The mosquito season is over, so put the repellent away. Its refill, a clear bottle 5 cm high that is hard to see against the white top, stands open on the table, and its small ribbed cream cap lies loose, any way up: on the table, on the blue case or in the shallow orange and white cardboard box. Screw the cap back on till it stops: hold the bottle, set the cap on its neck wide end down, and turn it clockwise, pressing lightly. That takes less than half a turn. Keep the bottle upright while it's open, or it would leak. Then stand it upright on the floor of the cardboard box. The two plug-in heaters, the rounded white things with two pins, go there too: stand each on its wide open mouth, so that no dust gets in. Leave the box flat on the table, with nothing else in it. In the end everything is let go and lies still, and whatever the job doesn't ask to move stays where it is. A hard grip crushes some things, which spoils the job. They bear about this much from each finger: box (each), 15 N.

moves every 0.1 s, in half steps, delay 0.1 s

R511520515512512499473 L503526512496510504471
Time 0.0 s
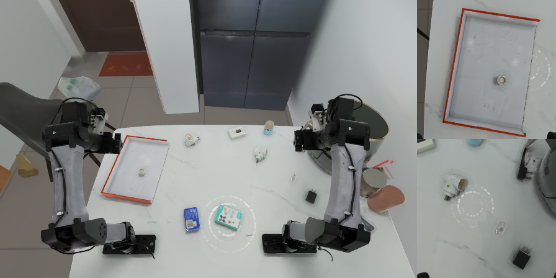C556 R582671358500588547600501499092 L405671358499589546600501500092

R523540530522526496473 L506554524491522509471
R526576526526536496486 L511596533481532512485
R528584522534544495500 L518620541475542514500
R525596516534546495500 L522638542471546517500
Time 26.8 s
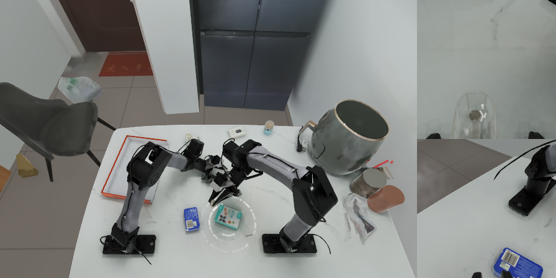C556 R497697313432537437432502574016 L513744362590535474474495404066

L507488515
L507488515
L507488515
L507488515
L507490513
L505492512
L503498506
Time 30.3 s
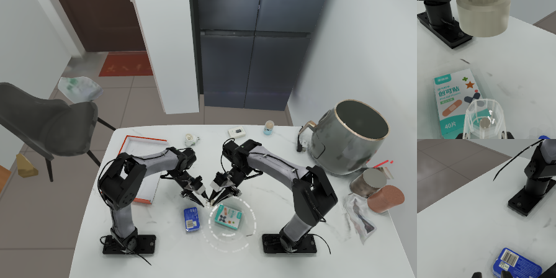C556 R497697313432537437432502574016 L492721320568539438432500427026

L503470486488494495490
L501474486488496495490
L499472484487496493490
L499472484487496493490
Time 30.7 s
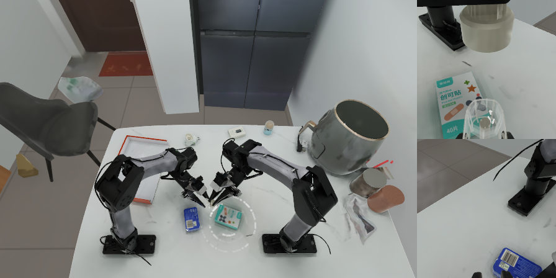C556 R497697313432537437432502574016 L493720320568540439433500426026

L499474486489498493490
L501478492493498495490
L499488494
L499494494
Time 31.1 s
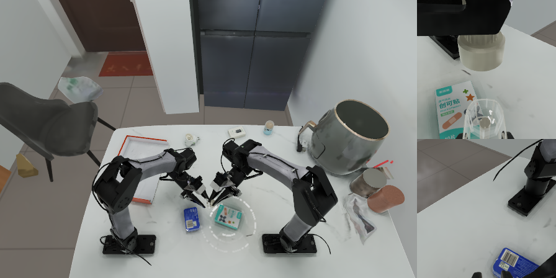C556 R497697313432537437432502574016 L493717319570535438434499425026

L498500496
L498502496
L498502498
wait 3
R498502502 L500502498
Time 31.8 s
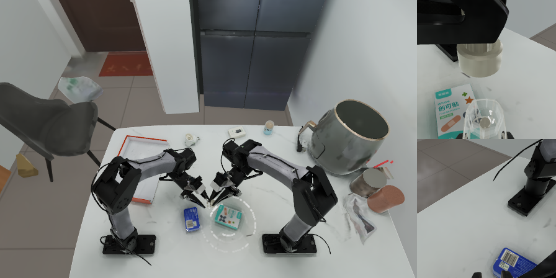C556 R497697313432537437432502574016 L493716318571534438434499425026

R494504505 L502502498
R487506509 L502502496
R479506514 L504502496
R474510518
R472516523 L504500504
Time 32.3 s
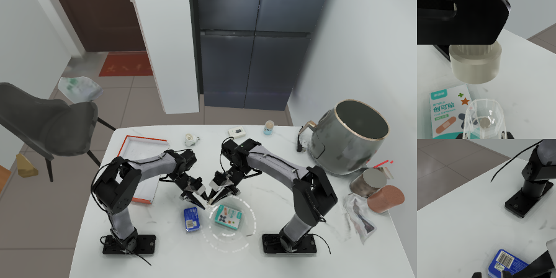C556 R495696314431537437432498573016 L493716317570534437434496425026

R477522518494502497490 L505502508506500497490
R485522513494502497490 L505502508506500497490
R491526507494500497490 L505502508506500497490
R494534505493500495490 L503502506
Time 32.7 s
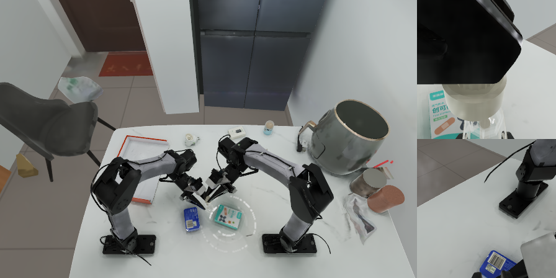C556 R493696316431537438432497574016 L493716317570534437434496425026

R496542504493500495490 L503502506
R498550502493500495490 L500502504
R498560502493500495490
R498568504495500494490
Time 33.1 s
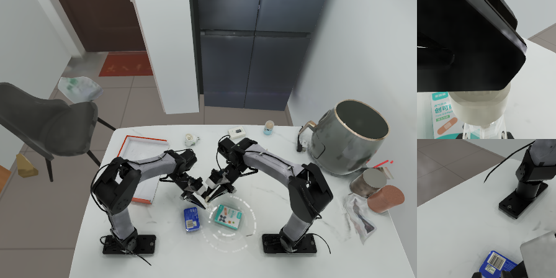C556 R492697316431536438432498574016 L493716317570534437434497425026

R500556502493500495490
R502544500493500495490
R502540500495500492490
R504540500495500490490
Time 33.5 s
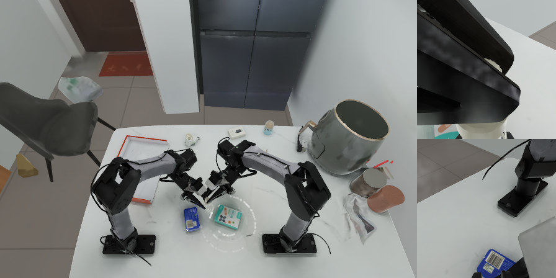C556 R492700316430535438433497574016 L493717318570535438434498425026

R506540499495500490490
R506540497495500490490
R506538499495500490490 L502494500
R504528504501500492490 L504492500
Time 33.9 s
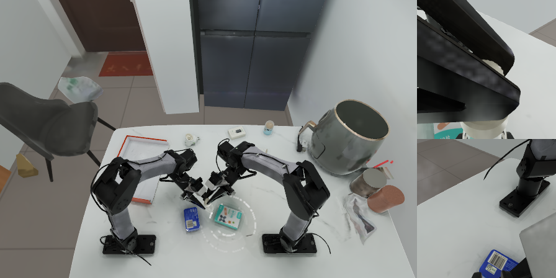C556 R492702316430534437433500574016 L493717318569537438434498425026

R502514504 L502492500
R502512504504500496490 L504490500495500494490
R504512504504500496490 L504490500495500494490
R504512504504500496490 L504490500
R502512502504498496490 L504490500
R502510500 L504490500
R495508508504508498490 L511490509497490494490
R488508519504518498490 L518490519497482494490
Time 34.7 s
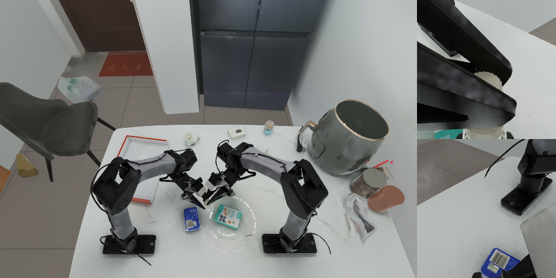C556 R492704316431534436433502574016 L493718318569537438434498425026

R488506521504524498490 L520488520499474494490
R488492521506528501490 L522474522505470490490
R490484519506530503490 L520466522507468487490
R490482519506530503490 L520466524509468487490
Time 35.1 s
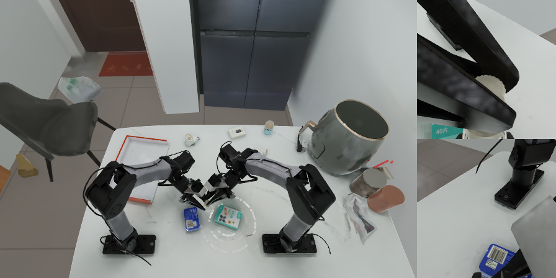C556 R492706316425534443440504580016 L493720318574537445443493418026

R492488519504532500490 L520472522507470489490
R494490519504532498490 L520476522509470489490
R496494518504532496490 L518480523511468491490
R495494516504534496490 L516480521513468493490
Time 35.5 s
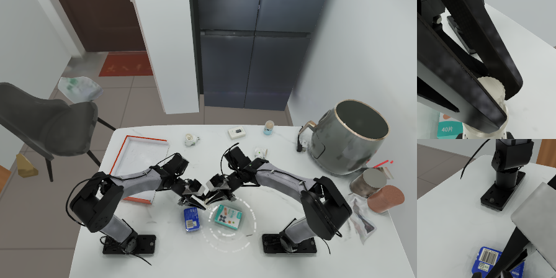C556 R491705317418534454451502587016 L493718318582535455454492411026

R497496516502534496490 L516482519514468495490
R499496516502536496490 L518482521516466495490
R502498518500536496490 L516484525518464494490
R502498518499536494490 L516484527517462492490
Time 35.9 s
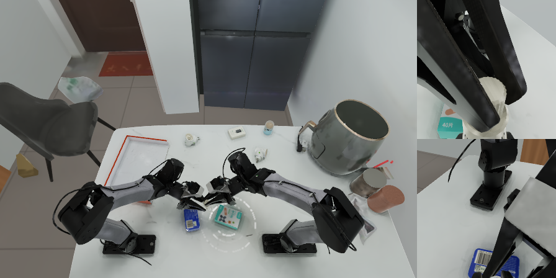C556 R491705316413534464462501592016 L492718317586536464465490407026

R502498522499538494490 L515484529515462493490
R504500522499538494490 L515484529516460495490
R506500524502540496490 L513484531516458495490
R506498524502540496490 L511484533516456495490
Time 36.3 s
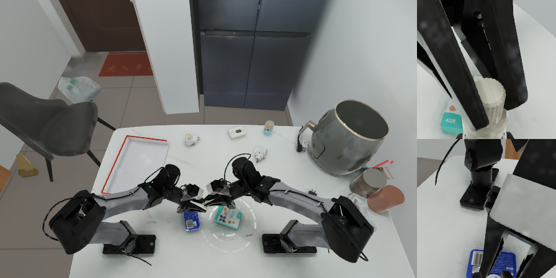C556 R491705316410535475474503596016 L492718316589537475476491403026

R506500528502542496490 L511484535513456493490
R509500529502542496490 L509486537513454493490
R509500531502544496490 L507486539511452493490
R509500533504544496490 L506486542512450495490
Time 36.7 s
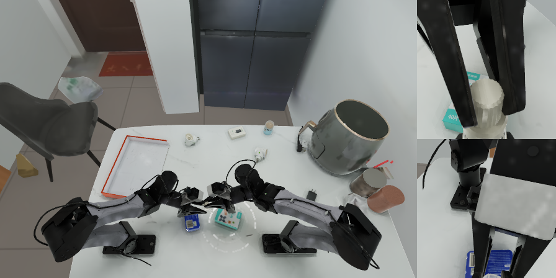C556 R491705315408535486486503599016 L492718315591538485487493401026

R509500535504546496490 L506486544512446495490
R511498537504546496490 L504486546512446495490
R511496539504548496490 L504484548513444493490
R512494543506550497490 L503480552513444491490
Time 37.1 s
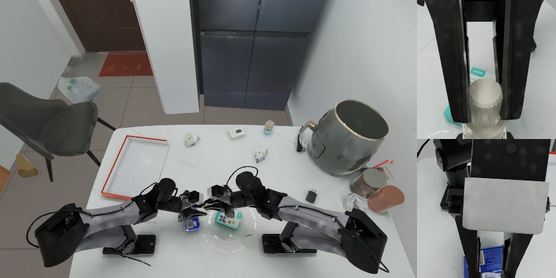C556 R491706314407537497498504600016 L492720314591541496499493400026

R512492543506550499490 L503478552515442489490
R512488545506550501490 L501474554515442489490
R512482545506550503490 L501470556515440487490
R514478547508550505490 L499466558515440485490
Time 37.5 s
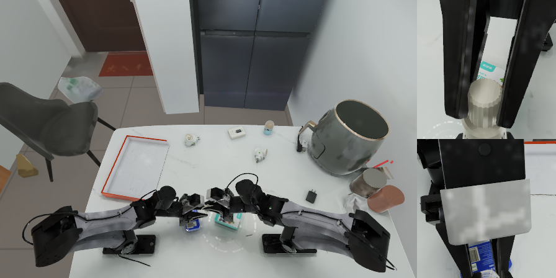C556 R491709314409540509512504599016 L492722313589544508511494401026

R500500500500500500490 L500500500500500500490
R500500500500500500490 L500500500500500500490
R500496504 L502496502
R504494502 L505494506506494497490
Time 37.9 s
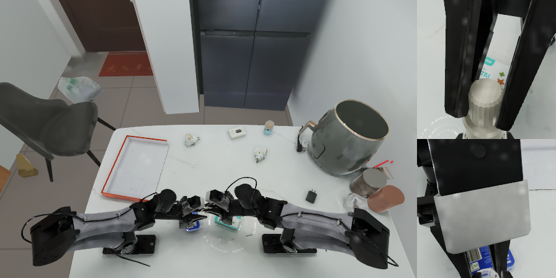C556 R491710313410542511515505599016 L491723312588547508513493401026

R504492504 L507492507506494495490
R504492504 L507492507506494495490
R507492513504512500490 L504492518508482497490
R510494521506524499490 L502492526508470497490
R510492523506530499490 L500492528508464497490
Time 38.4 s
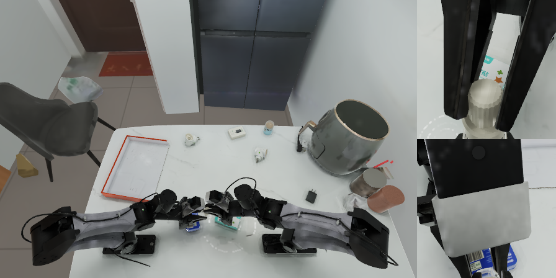C556 R491711312410542511515506599016 L491724311588548508513493401026

R511488529506536501490 L499488534510460495490
R509484535506540501490 L499484538509456493490
R500500500500500500490 L500500500500500500490
R500500500500500500490 L500500500500500500490
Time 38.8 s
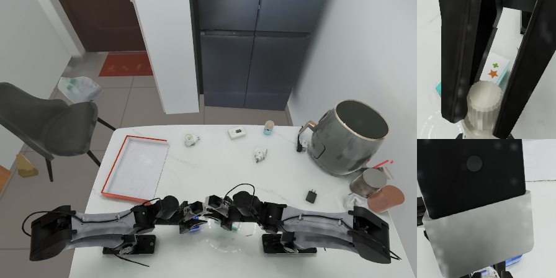C556 R491713309412545514518505598016 L491726308585551511516495401026

R500496504 L500496502
R502496504 L502496504
R502494504 L503494506
R502494504 L503494506
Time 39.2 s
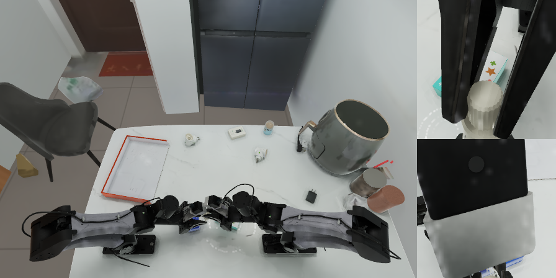C556 R491713309412545513518506598016 L491726308585552509514493401026

R505496514504516500490 L501496516506482499490
R508496523504530500490 L498496526508468499490
R508494521506532499490 L498494524508464499490
R508488523506534501490 L500490528510462497490
R506486526506530503490 L502486528507468493490
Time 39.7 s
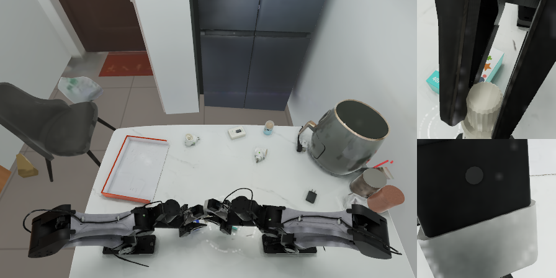C556 R491715306413547515520505598016 L491727305583555511516495401026

R504482526505524506490 L505482530507472491490
R503478532505522506490 L503480534505474490522
R503478534505522506490 L503478536505474490522
R503478534505522506490 L503478536505474490519
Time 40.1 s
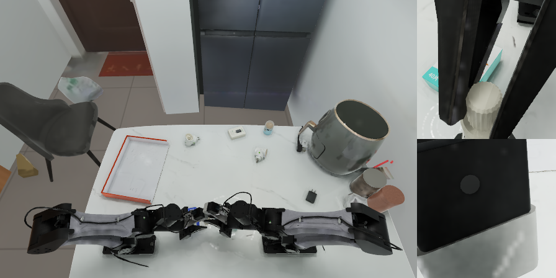C556 R491716305414548517522504598016 L491728304582556512517496402028

R498474518501512510490 L503480538507476489500
R495474514501510510490 L503480534507478489500
R495474512501508510490 L505480532507480489500
R495474510501506510490 L468498519504482504500
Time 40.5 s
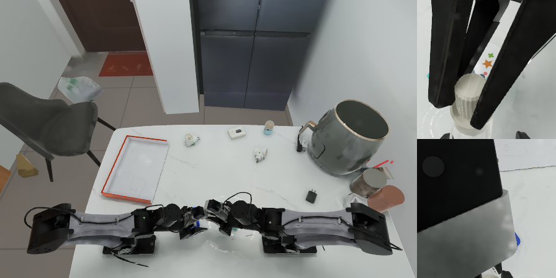C556 R492716308416549524529502596016 L491728305582556515521495402047

R495474507501504510490 L430518502502488518500
R492476503501500508490 L403508489500494520500
R492480499499498508490 L386510482498498522500
R463470513501494514490 L374508483496498526500
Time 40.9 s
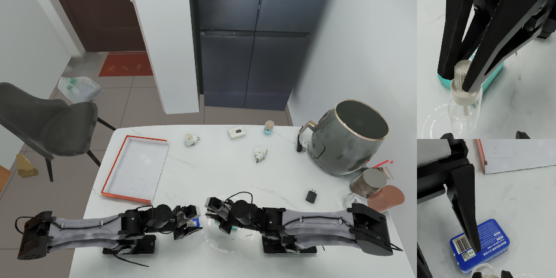C556 R493715311417548529534501594016 L485720304585551517523494403047

R435456532504492522490 L368502484494500529500
R408464568506496520490 L394466507502490518500
R391470588508496519490 L423430533508480505500
R388480598507496515490 L485444535512478501500
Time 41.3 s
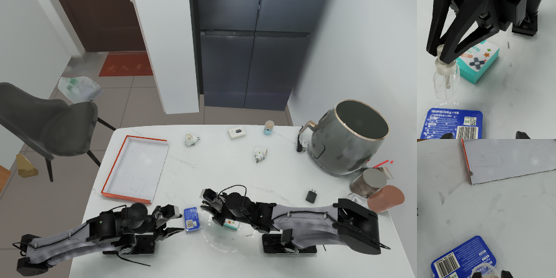C556 R486716321418547534540502592016 L470711302586549517523492403047

R386484600509498513490 L533462537512478497500
R386488598509496511490 L550502518508490505500
R388496598509498507490 L546514516505492510500
R390504600507498505490 L526506522506490503500
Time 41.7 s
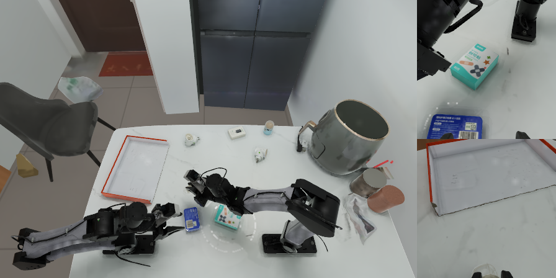C556 R471717340421545541547502588016 L473707301585551516522494403047

R393510602504500504490 L514498525508488499500
R395516602504500502490 L506494528510486497500
R399524601504500500490 L504496528508486497500
R400534599502500496490 L502498528508486499500
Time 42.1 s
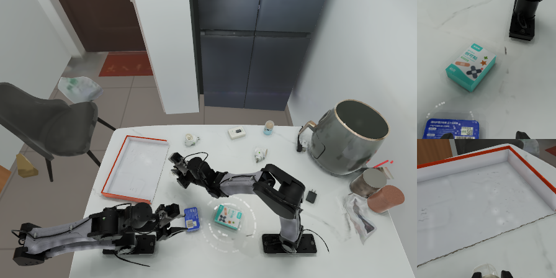C556 R454717360422541548553501585016 L475708300584552515522494403047

R406546599499502492490 L502498528508486499500
R408554598497502490490 L500502524506488501500
R410560596497504488490 L500504520506490501500
R419558587497504488490 L499504512504494502500
